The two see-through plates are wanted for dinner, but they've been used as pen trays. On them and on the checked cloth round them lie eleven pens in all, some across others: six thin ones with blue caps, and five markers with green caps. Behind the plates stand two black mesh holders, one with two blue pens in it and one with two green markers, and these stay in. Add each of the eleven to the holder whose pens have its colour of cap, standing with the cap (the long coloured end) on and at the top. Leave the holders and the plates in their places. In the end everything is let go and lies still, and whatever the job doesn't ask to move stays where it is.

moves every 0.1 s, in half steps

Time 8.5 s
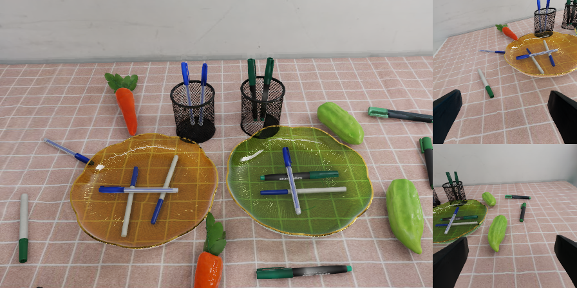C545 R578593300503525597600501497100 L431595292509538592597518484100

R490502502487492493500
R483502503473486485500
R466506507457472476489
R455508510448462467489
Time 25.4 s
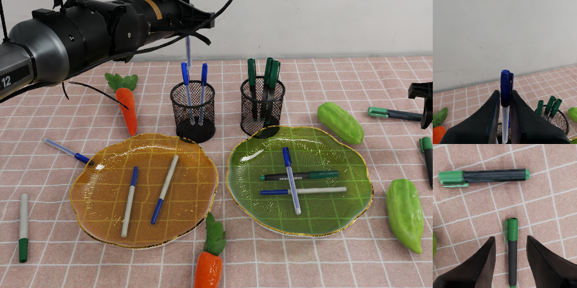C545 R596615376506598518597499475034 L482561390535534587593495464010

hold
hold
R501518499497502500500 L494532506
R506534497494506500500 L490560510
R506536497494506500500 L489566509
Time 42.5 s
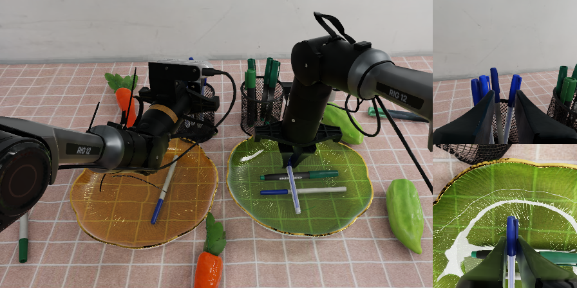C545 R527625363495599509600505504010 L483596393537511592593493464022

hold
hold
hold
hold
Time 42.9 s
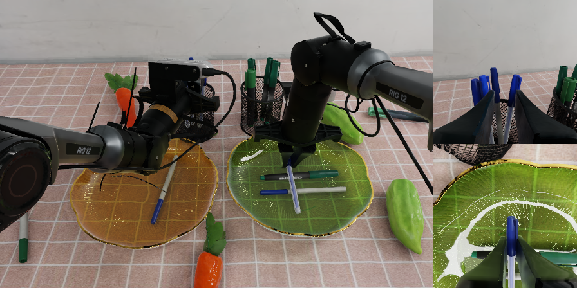C545 R527625363495599509600505504010 L483596393537511592593493464022

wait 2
R500488497501500501490 L492496482499500501500
R500474497 L488492464496500502500
R496450502512496508490 L476484430489500503500
R490424507520492516490 L466474405487500505500
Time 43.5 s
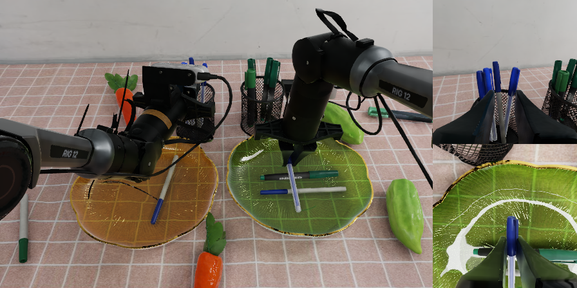C545 R527624363495599510600505504010 L481595388536514592593493464022

R475402518535486527490 L453476389475500506500
R460394531546480536490 L445484384463498509500
R450386544556480540490 L428502382447494513500
R443380554563480538490 L413516376435490513500
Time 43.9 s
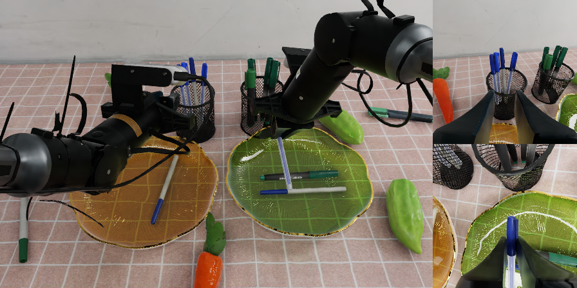C545 R520607368474591532596521519010 L472589367534535587594492467022

R439372561566482535490 L395536381430484513505
R438368562569484532490 L388550386427478513505
R434370558567488528490 L383560391427474513500
R434374556567490525490 L377564394428472512500
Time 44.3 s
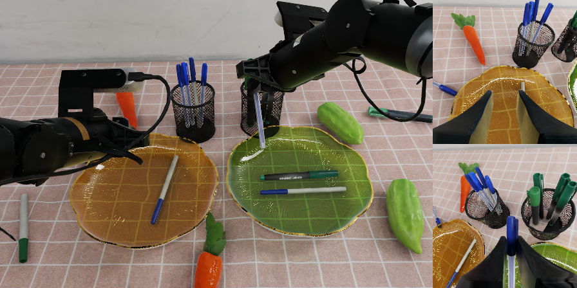C545 R509589378456569557589527536010 L454593351521567571598488483027

R431372556567494522490 L374566397428468509500
R431368558571498521490 L376566399429464508500
R431372561573504519490 L379562404428460503506
R431386564573510519490 L379558407429458502506
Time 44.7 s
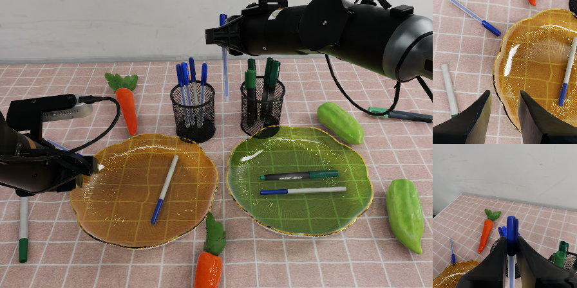C545 R496570388448538577586520547010 L435602336507591542599489508031

R444422557563516512490 L389552417436460500500
R453448549555522508490 L402550423441462499500
R473472538540522505490 L426538441456470497500
R487488526528522502490 L444526452469478498500
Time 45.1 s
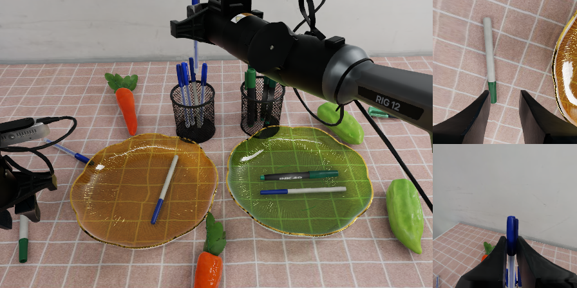C545 R486564396454514587589511545010 L421609327503599515595493530032

R500490514518514501490 L467514468483488500500
R509484511513510501490 L483506481490494502500
R512482508507506501490 L490502488493496502500
R510482504506504500490 L491502489493498502500
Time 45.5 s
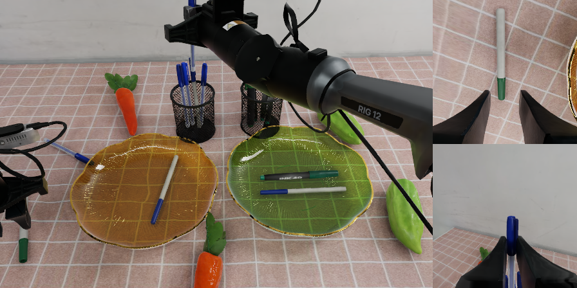C545 R485565397457510590590509543010 L418610325502599512594494533032

R510484504504504501490 L493502490493498502500
R510486504504504501490 L493502490
R509486503 L494502492
R507488501 L496502496
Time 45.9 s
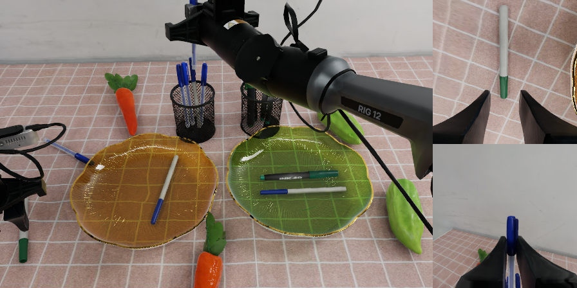C545 R485564397458509590591508542010 L418610325502599510594495533032

R504492501
R504492501
R503494500
R503494500
R503496500
R503496500
R503496500
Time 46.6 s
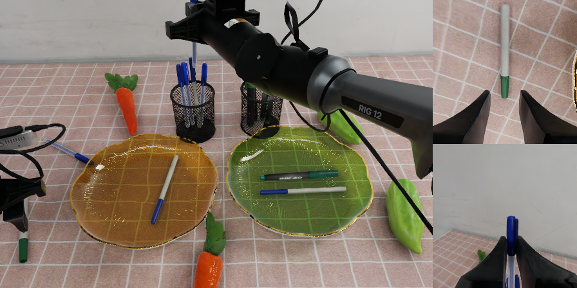C545 R486563397458508590591508541010 L417610325502600510594495534032

hold
hold
hold
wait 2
R501532501497506500490 L501516499
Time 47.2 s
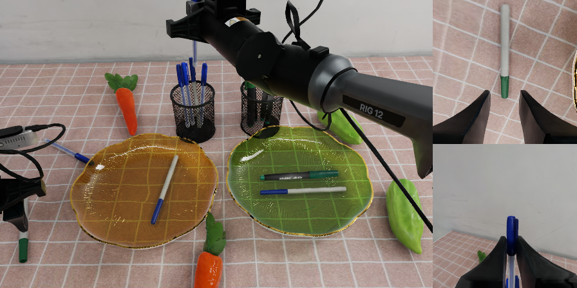C545 R486563397459508591591509541010 L417610325502600509594495534032

R506562503497510500490 L500532497
R504566501496510499490 L500534494
R499584501494510497490 L501536496
R493598499496510496490 L501536496
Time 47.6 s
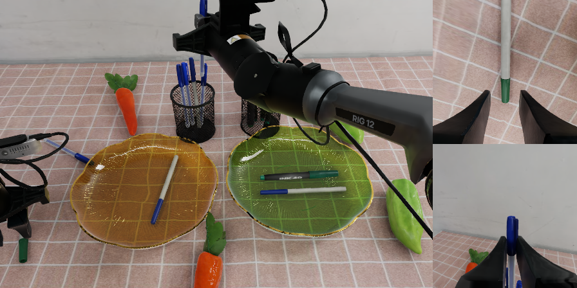C545 R489570398465508593594509534010 L417615324502600509594496534032

R493602496494512497490 L501536499
R496604496494512497490 L503536497
R496596496496510496490 L503532497
R497584497497510497490 L503528497
